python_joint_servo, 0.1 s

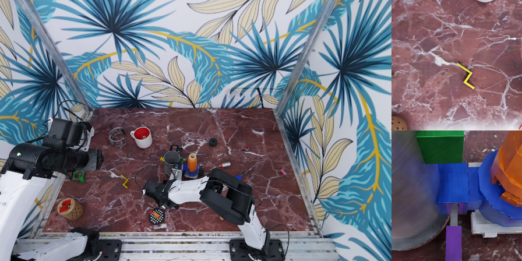R joints 66 117 68 -28 46 72, 270 -1 32, 71 -16 -68, -21 -98 0, 10. L joints -13 62 82 -79 -7 -12, 232 271 289, 49 0 -87, 1 -100 0, 52. Camera -109 -65 883, 62 -1 -78, 0 -100 1
right.servo_j([1.147, 2.040, 1.185, -0.494, 0.811, 1.265])
right.gripper.move(0.010)
left.servo_j([-0.224, 1.090, 1.424, -1.387, -0.118, -0.210])
left.gripper.move(0.052)

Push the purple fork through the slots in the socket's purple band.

right.servo_j([1.129, 2.028, 1.175, -0.459, 0.801, 1.242])
right.gripper.move(0.000)
